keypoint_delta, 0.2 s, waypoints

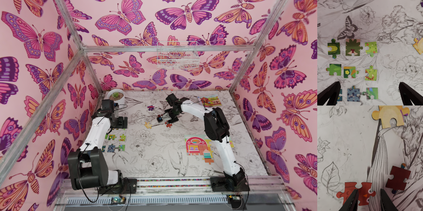R 61 849 547, -37 93 5, -46 -23 86, 35. L -250 738 452, -1 91 42, 100 0 2, 92. Camera 879, 0 77 63, 100 0 0

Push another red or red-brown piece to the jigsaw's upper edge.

R495504503492500499486493505 L500500500504500500495500500
